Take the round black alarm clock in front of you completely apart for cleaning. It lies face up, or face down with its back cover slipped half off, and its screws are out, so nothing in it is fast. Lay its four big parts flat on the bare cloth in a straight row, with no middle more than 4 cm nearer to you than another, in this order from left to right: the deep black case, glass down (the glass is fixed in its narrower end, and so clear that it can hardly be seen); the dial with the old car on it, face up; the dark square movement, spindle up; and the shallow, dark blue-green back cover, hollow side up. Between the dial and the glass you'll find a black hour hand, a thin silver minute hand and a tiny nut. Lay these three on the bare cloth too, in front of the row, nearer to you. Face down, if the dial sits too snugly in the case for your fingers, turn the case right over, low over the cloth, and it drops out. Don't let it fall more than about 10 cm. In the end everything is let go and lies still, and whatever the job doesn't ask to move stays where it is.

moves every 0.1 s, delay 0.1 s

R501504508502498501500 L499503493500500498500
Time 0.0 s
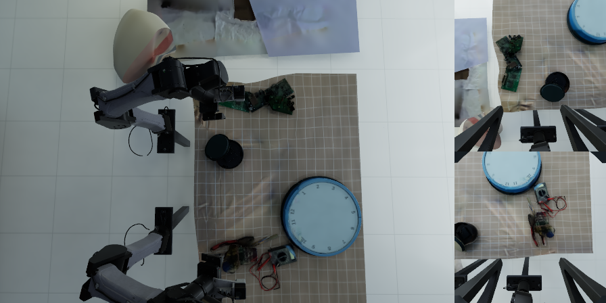C585 R500678173545590500498500400092 L504677309548588498497499400093

R501508516504495502500 L497506486500501496500
R502518535509489505500 L494512468501501492500
R504524552514484506500 L492510456502501485500
R506530566519481508494 L492509448502500480490
R507532572522480509494 L495508449501497477490
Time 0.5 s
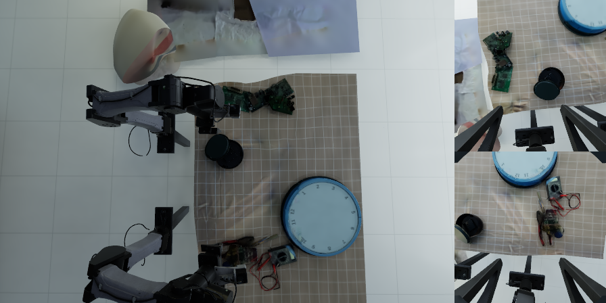C585 R500684183538592510510507401091 L499685296548587494488500401090

R508532575524480509490 L500508450500495476485
R507530576525480509493 L503509450499492475490
R507529577526480509489 L505508451498491475485
R507527578526480509493 L505506452497490474489
R506527578526480509490 L506504454495489473485
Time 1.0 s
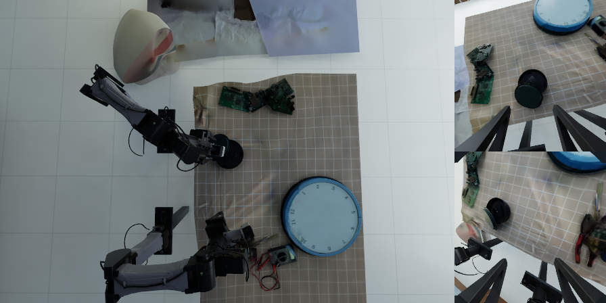C585 R503700209518590540533533411075 L492696271563577491477508403067

R505527578526479510493 L506503455495489474490
R504526578527479510490 L508501465495489478485
R504525578527478510493 L509496475494489482489
R502524578527478510490 L510490490493490486489
R502522577528477509493 L509489498494492489494
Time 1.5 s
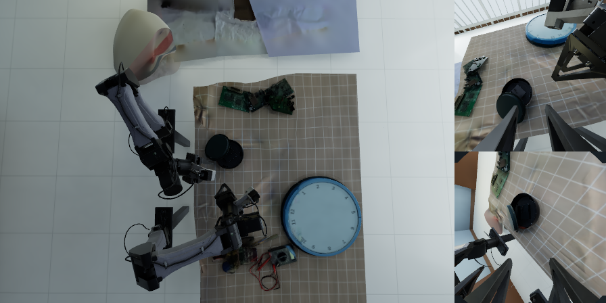C585 R505718240488576564546561436058 L491702253579561492482511402042

R503518571526480507489 L507491502496494492500
R503516564525483505493 L505493503498495494500
R498513548520488503490 L504493503499496495500
R496512537515492502494 L503494502499497496500
R496503526511496501500 L502496502499498497500
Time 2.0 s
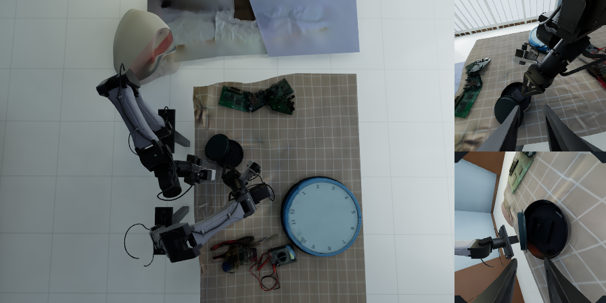C585 R506730259470562573551575458043 L492700253581558494486509401039

R495500519509498502500 L501497501
R494499513507499504500
R493499508505499506500
R492498507504499506500
R492498506504499506500
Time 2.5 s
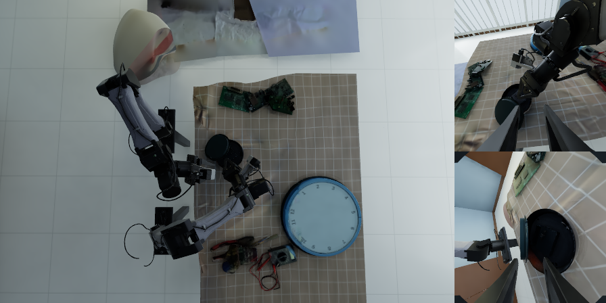C585 R507731263471559575555575463041 L493700253583556495488509401039

R492498506504499506500
R491499506504499507500
R492499505503499506500
R494500503502499505500
R496499501
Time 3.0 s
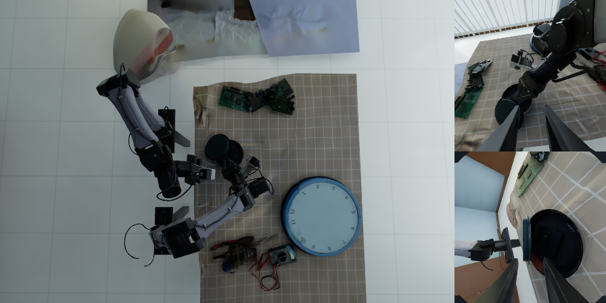C585 R506731265469556577553577465041 L493700253583556495488509401039

R498499500
hold
hold
hold
hold
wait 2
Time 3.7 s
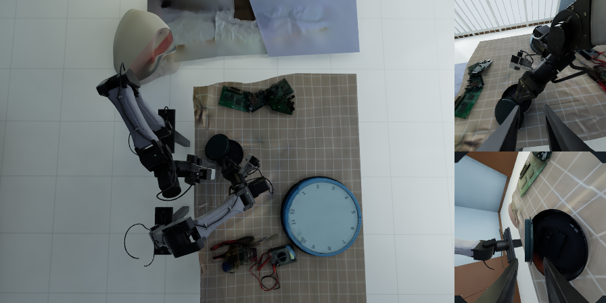C585 R506731265467554578552579467041 L493699253583556495488509401039

hold
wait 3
R499501501
R497501502
R494504506
R492507510499501499500
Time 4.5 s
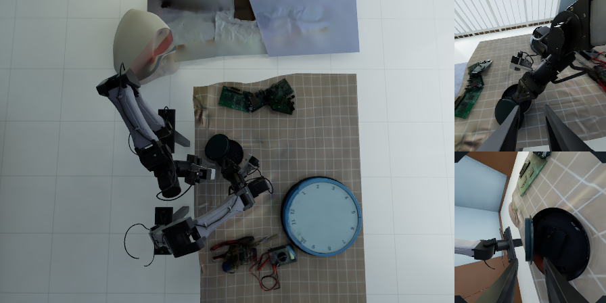C585 R504731265466554577551579466041 L493699253583556495488509401039

R493508515
R497507518500501496500
R501506519501502495500
R503507518501502494500
R504507514501502495500
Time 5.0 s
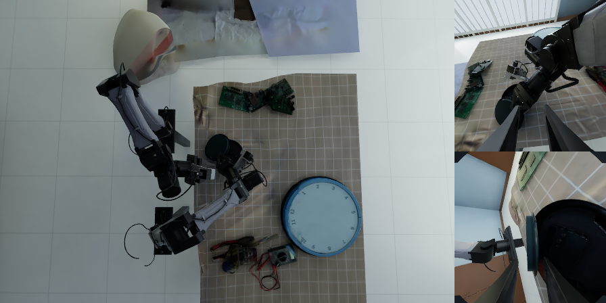C585 R499735270464554576548581466041 L493699253583556495488509401039

R505506511500502495500
R507505507500502495500
R507505503500502496500
R507505501499502496500
R507505501499502496500
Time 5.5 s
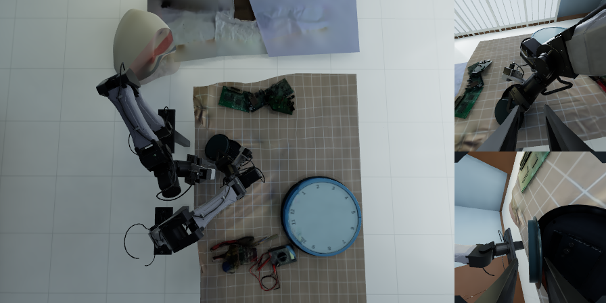C585 R498736274464553577549581466041 L493699253583556494488509401039

R506505501499502496500
R506505501499501496500
R506503501499501497500
R505501501
R503501501
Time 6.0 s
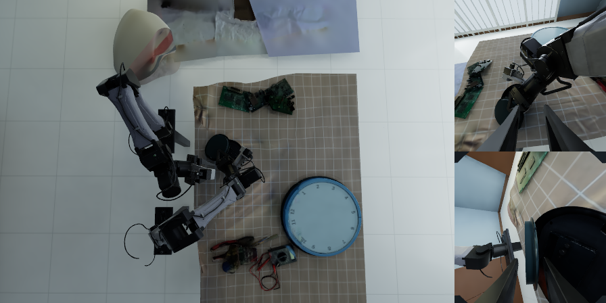C585 R499737274467555577550579465041 L493699253583556494487508401039

R502500501
hold
hold
hold
R500499500500500500460
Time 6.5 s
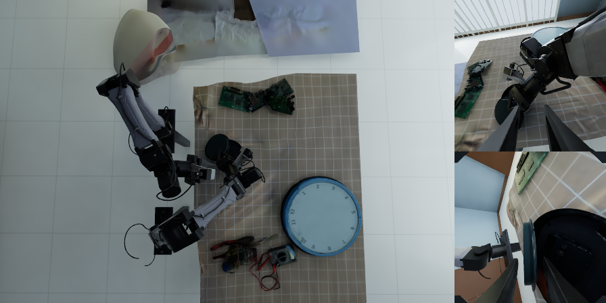C585 R500737274467555576551579465041 L493699253583556494487508401039

R500499500500500500460
R501499500500500499482
R502501499499500498483
R502501499499500498483
R502501499
R502501499
R502501499
hold
R501498500 L501501500
R501496500
R501490500 L503502500
R502484500 L505503500
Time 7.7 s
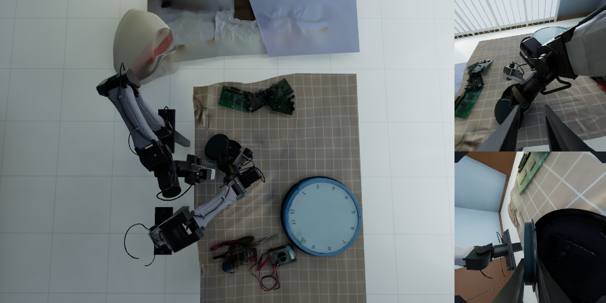C585 R500737274466554577550580466019 L493700253583556494487509401039

R502476500 L507503499
R501469500 L509502498
R500464495501503505490 L511501497
R499458490502507511490 L511502497
R501458480501516523490 L511502496
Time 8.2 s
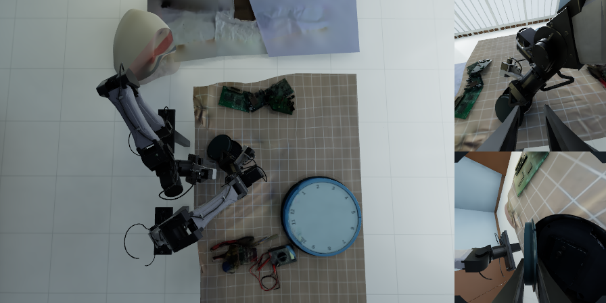C585 R501735274468558575550577461018 L494701254582557494487510401039

R506458472500524534490 L511503496
R509461464499531544490 L512503495
R506467460499534551490 L512504495
R501471459498536556490 L513505495
R499472460498536557490 L512506495
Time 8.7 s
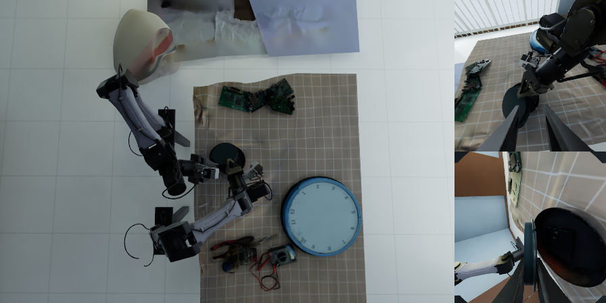C585 R508728262474553581506584446018 L496702254582556494487509401039

R500472461498537558490 L512506495
R501474461498537558490 L512505495
R502473462499538558490 L515506495
R502470464501537557490 L516507495
R502468465502538557490 L523512494
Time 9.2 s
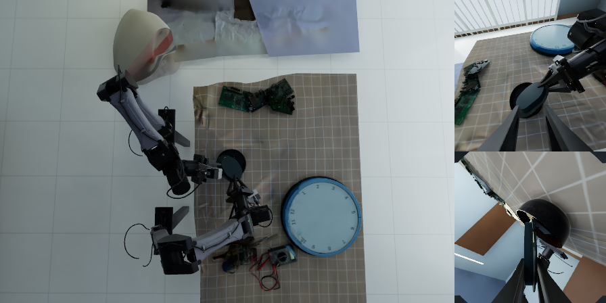C585 R513727245485549586434560454018 L498704254582557494487509401039

R502470464501538557490 L528515493
R501474464500537557490 L533518493
R501478464500536556490 L536518491
R498480472500529546490 L531512489498502497500
R497481479501523537490 L526507489497502497500
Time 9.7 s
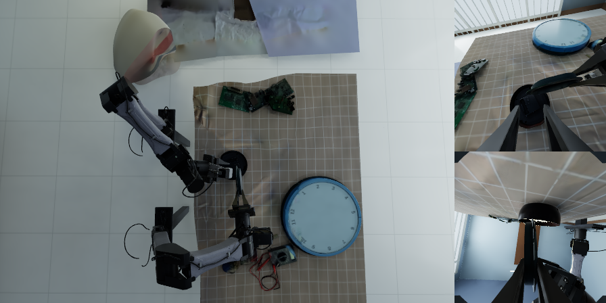C585 R518723231498548588401508493018 L507712254581558497489511401039

R495479490502515525490 L518501490497502497500
R494478496503509516490 L513499492497501497500
R494477499505506509490 L510499494498501497500
R494477499505504506490 L508500495
R494477500506504505490 L507501496
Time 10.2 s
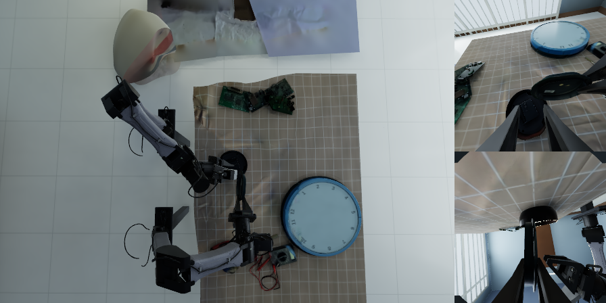C585 R519724227499551586401485508018 L511713253582557495487510401039

R494477500506503504490 L507502497
R495479500506503503490 L506501497
R496485501506502503490 L504501499
R498492503505501502490 L502500499
R499497503503500501490
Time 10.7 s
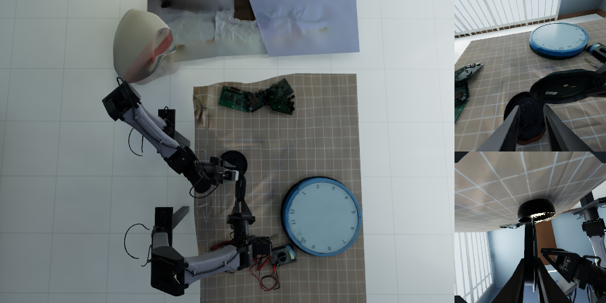C585 R518719226500549587402482511018 L512713252583556494487509401039

R500499502
hold
hold
hold
hold
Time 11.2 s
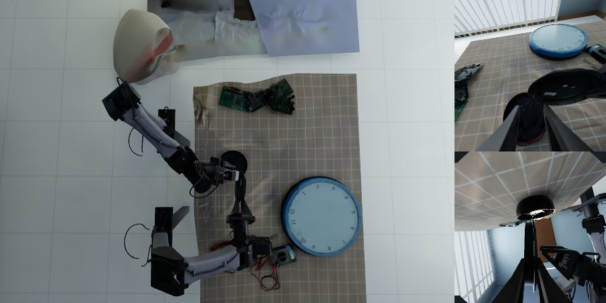C585 R517718226500547589402481510018 L513713251583555494487509401039

L502501501
L504501501
L509503500
L513504499500500501500
L516505497
L517504495
L515498493497501498500
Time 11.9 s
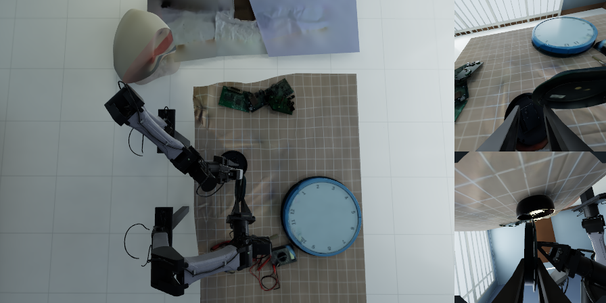C585 R517718226500547589402481510018 L516718253581558497488511401039

L513494492497501497500
L510490492497501496500
L507489493497501497500
L506488494497501497500
L505489495497501497500
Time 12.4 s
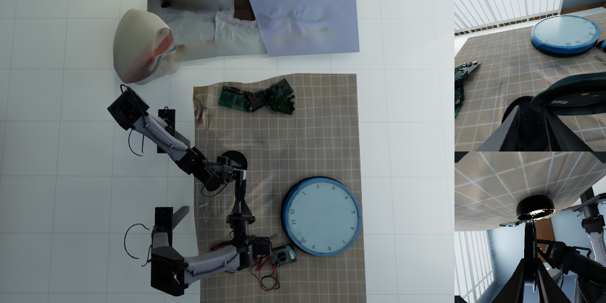C585 R517718226500547589402481510018 L519720253581558496488511401039

L505489495497501497500
L504489495498500498500
L503491496
L503491496
L502493497
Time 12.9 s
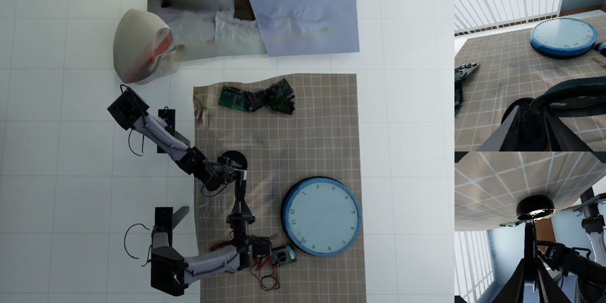C585 R517718226500547589402481510018 L520718252582557495487509401039

L501496498
hold
hold
L499501501
L499502501
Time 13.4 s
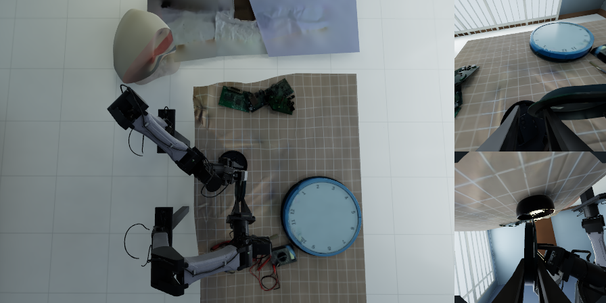C585 R517718226500547589402481510018 L520717251583556494487508401039

L499502501
L499502501
L499502501
L500501501
L500501501
L500500501500500499462
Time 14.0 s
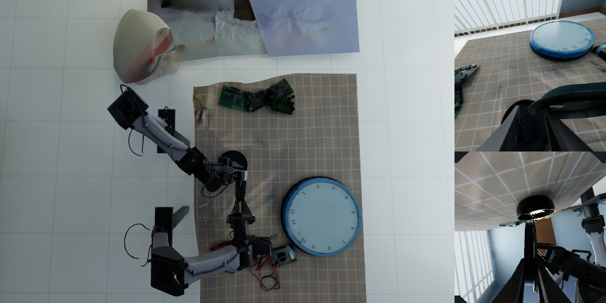C585 R518718226500547589402481510018 L520717251582557495487509401039

L500500501500500499462
L501500504500499499482
L501498503498498499483
L501498502498498499484
L501498502
L501498502
L501498502
L501498502
L501498502
L501498502
L501498502
L501498502
L501499502
R500500499500500501530 L501499502
R500500499500500501530 L501499502
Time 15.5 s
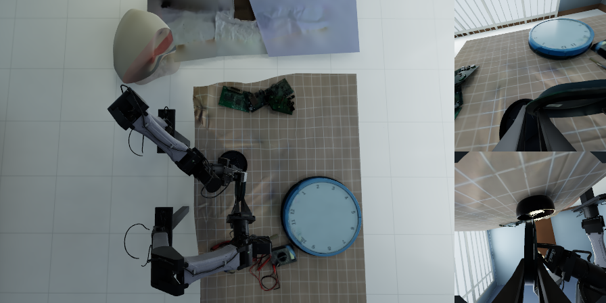C585 R517718227500547588402481510023 L520718251582558494486510401018

R500500499500500501523 L501498502
L498500498502503500490
L497501496503505500490
L497501496503505500490
L497501496503504500490
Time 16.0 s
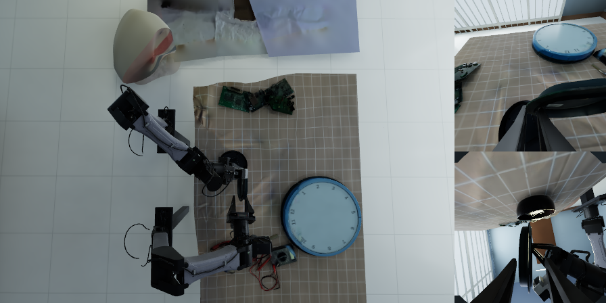C585 R518718227500547588402482510047 L521717252583556496491506401018

L497500496503504500490
R500499496 L498499497502503500490
R500497493 L498500498
R500491483 L499501498
R499487475 L499502498
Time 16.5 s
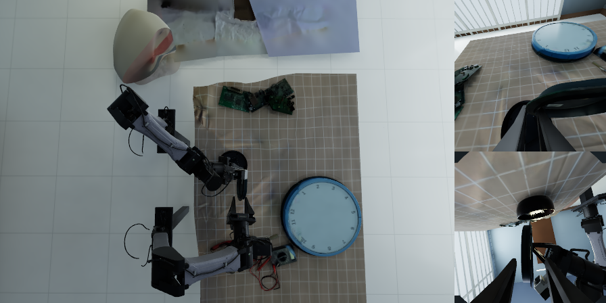C585 R518717225500547588402481510047 L521717252583556496489509401018

R499482466500499497506 L496499498
R497479461500497494506 L492496498
R498478462500492482511 L486494497497499504490
R500477465499488470508 L481495497497496507490
R503477469498483455513 L480505490494490521490
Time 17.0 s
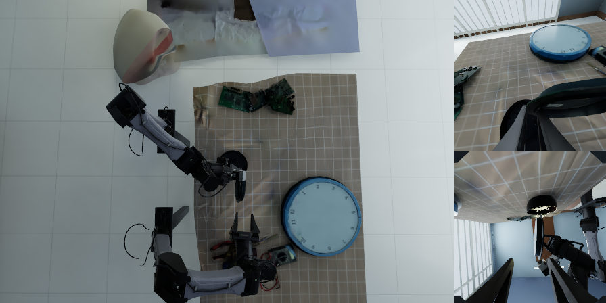C585 R522709209507546588401495511058 L518715251583556493487508401018

R507476471497481443509 L483511482491484531490
R511476472495479432512 L487519474488478542490
R514474473494478424508 L481539472488476553490
R514477479493479431509 L474548481492478553490
R513479485493482439505 L470545490494480549490
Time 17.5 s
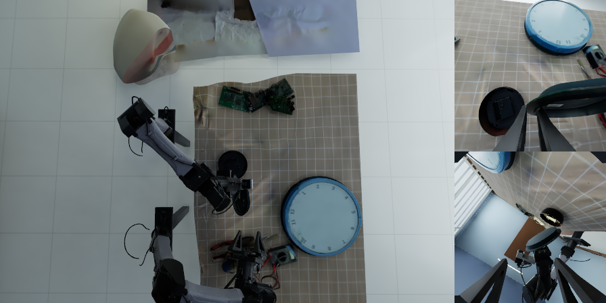C585 R526700194523543587428568485078 L517717236556583493504489401018

R511482490494484447500 L471536498496481543490
R510483491494486450500 L475529497496482539490
R510484490494488453500 L476530487493480546490
R510484490493489455500 L474535480491477554490
R508487495496492467500 L473539478491476556490
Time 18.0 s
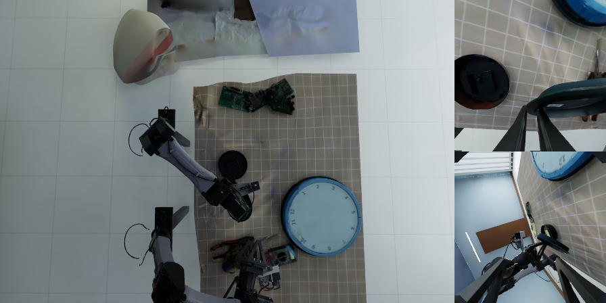C585 R529696189530538587475592468080 L514724229521597490525485404018

R506490499498495479500 L467541481492477556490
R504493502501497488500 L464540491496482547490
R504494502502498493500 L467538496498487537490
R504494502503499494500 L473535502500491526490
R503494502503500496500 L479535504502493519490
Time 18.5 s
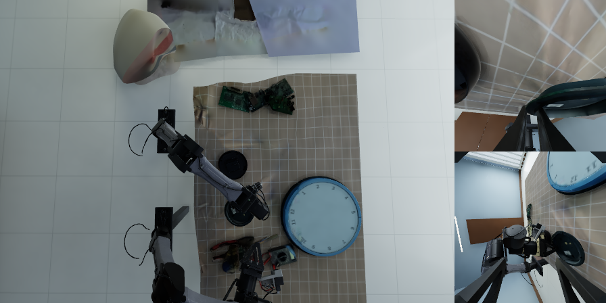C585 R530694188532536587496593463080 L510738220481596480547491412018

R502495502503500497500 L483535507503494515490
R502497502 L486536508504494514490
R501498501 L488532508504495513490
L488527508504495512490
L488522509504495512490
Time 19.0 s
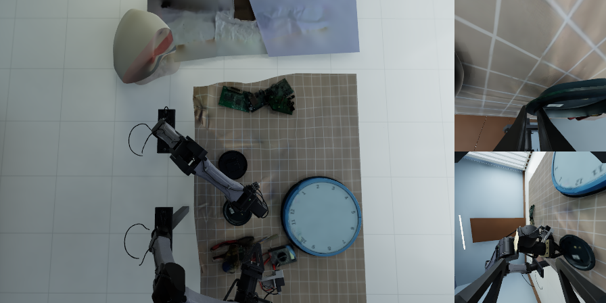C585 R531693188533533588499594466080 L509745219477595478549492413018

L487520510505495512490
L486518510505495512490
L486518511505495513490
L485518511505496513514
L485517511505496513512
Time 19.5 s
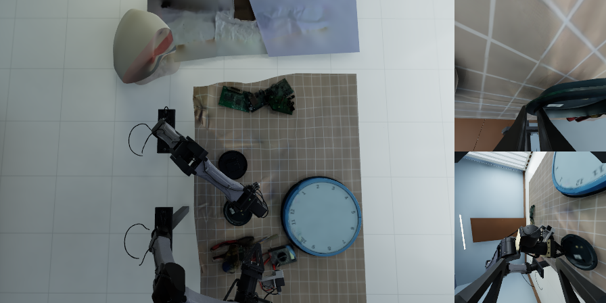C585 R531693188533533589499594466080 L509746219477595477550491414018

L486515511505496512510
L488508510505497509500
L490502508504498506500
L492499506503499504500
L495499504
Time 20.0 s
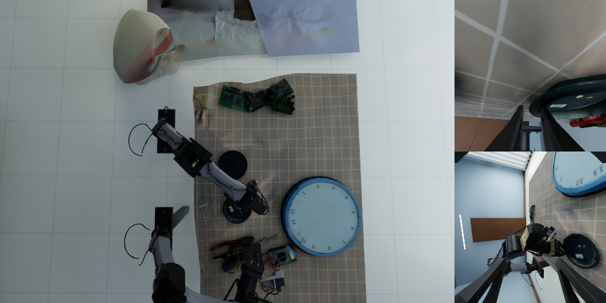C585 R531693188533533589499594466080 L506750221470593479553498415029

L497499502
hold
hold
hold
hold
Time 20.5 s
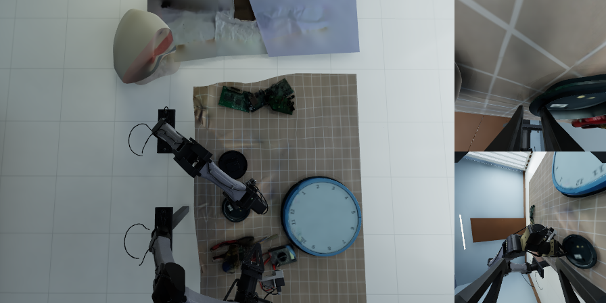C585 R531693188533533589499594466080 L505750222467593480554501416029

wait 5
L503496500
L505491501
L506474503
L508458504
L506451517501499496500
L500449531503498494500
L493458555507496490500
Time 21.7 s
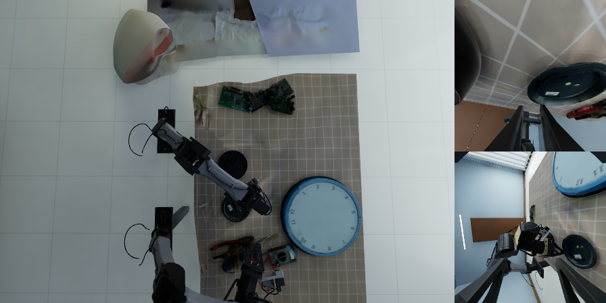C585 R531693188533533589499594466080 L507742223467592480555502417029

L491463572509495484500
L493472582511494480500
L501481581511494475500
L507490574511495474500
L509495570511496474500
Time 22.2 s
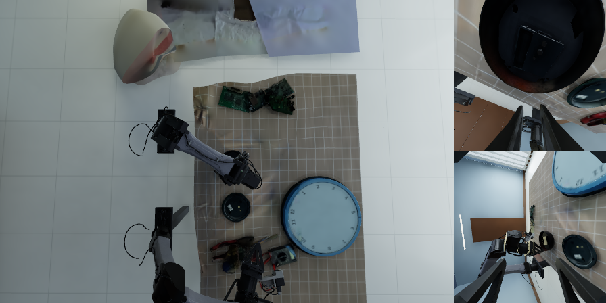C585 R531693188533533589499594466080 L498733252477597491564508424029

L514502551508499477500
L516507536506501480500
L519507518503503484500
L519505508502503486500
L519498504500503487500
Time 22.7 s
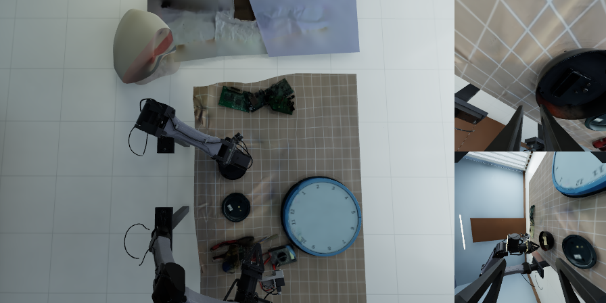C585 R531693188533533588499594466080 L497738269489599499569507428029

L516495503500503489500
L514494503500503490500
L513493503501502490500
L512493504501502491500
L511493504501502491500
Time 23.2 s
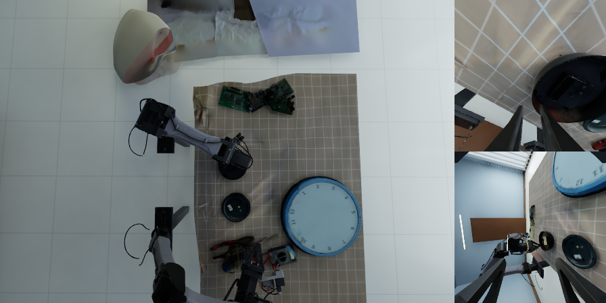C585 R531693188533533588499594466080 L498738269492600499569505427029

L510493503500502492500
L508494502500501494500
L505497501500501497500
hold
hold
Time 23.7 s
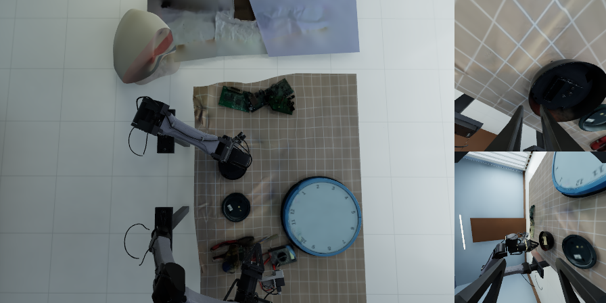C585 R531693188533533588499594466080 L501737270499600499567500426029

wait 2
L499502500
L499504500
L499509500
L499512500
L499516500
L499518499
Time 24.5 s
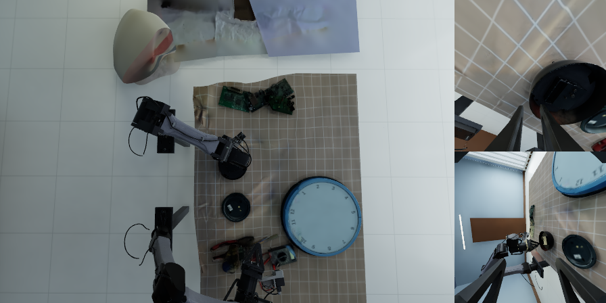C585 R531693188533533588499594466080 L501739270500600499567500426029

L500519499
L500519499
L501517498
L500517499
L499514499
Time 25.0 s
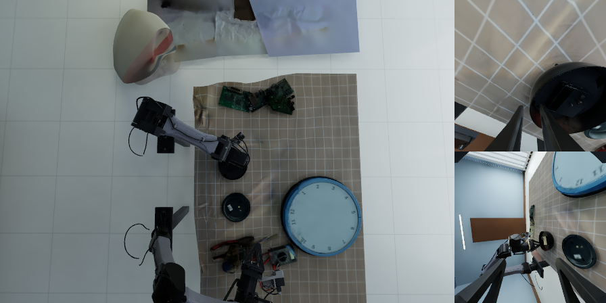C585 R531693188533533588499594466080 L501742270501600498567498426029

L498512499501500503500
L498510499501500503500
L498509500502500503500
L498509500502500503500
L498509500502500503500
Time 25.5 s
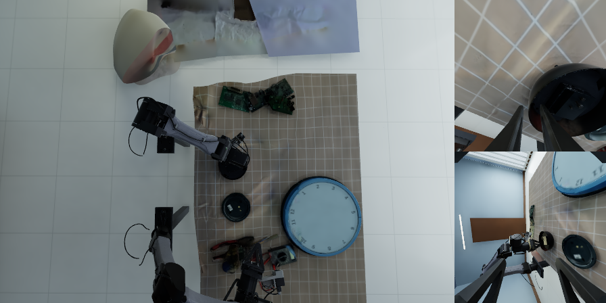C585 R531693188533533588499594466080 L501743270502600498567498426029

L498507499501500503472
L499504499500500501472
L500501499500500500491
hold
hold
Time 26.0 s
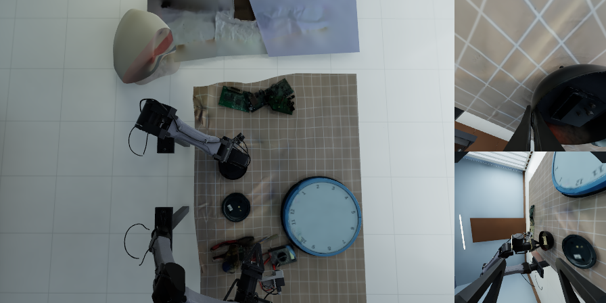C585 R531693188533533588499594466080 L500745271499600500567500426005

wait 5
L500498499
L500496499
L500487500
L500479500
L500471506500497500497
L500462512500494500497
L500464529499488499497
L499466546499481498497
L496472560499475498497
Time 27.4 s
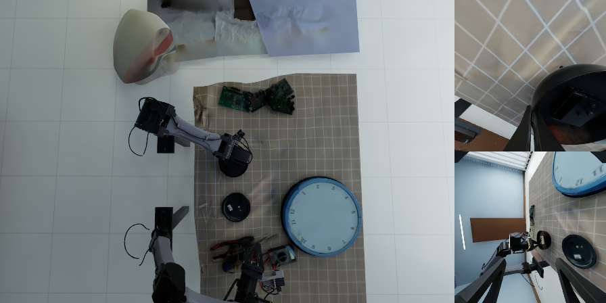C585 R531693188533533588499594466080 L501741276497600500572502430005

L492479565499474498497
L487489563500475500497
L485494559500476501497
L489502542500483500497
L492509528500489499497
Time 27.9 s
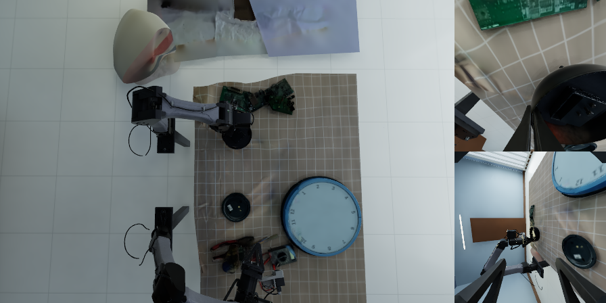C585 R531693188533533588499594466080 L501739301498600500592502461005

L496513512500495498497
L501514505500498496497
L505510502499499496497
L505507502499500497497
L505502502
